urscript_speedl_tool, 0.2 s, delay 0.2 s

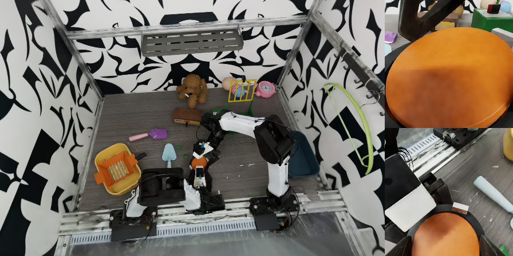R 19 828 371, -52 63 -58, -75 -1 66, 69. L 15 903 352, -2 26 96, 100 0 2, 62. Camera 940, -2 83 56, 100 2 0

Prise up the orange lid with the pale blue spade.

speedl(in_tool([0.000, -0.002, 0.003, 0.01, 0.00, 0.01]), a=5) # right
rq_move(136) # right
speedl(in_tool([0.000, 0.001, -0.002, 0.00, 0.00, 0.00]), a=5) # left
rq_move(193) # left
